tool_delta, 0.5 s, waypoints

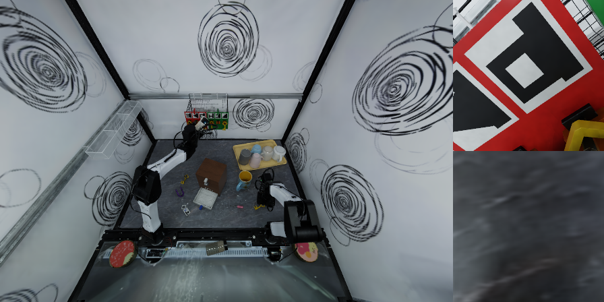R 236 879 303, 0 100 0, 97 0 -25, 45. L -185 558 694, -2 3 100, 74 67 0, 25. Camera 892, 1 77 64, 100 -1 0

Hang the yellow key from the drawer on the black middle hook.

R498502502500500500501 L510491486500503499489
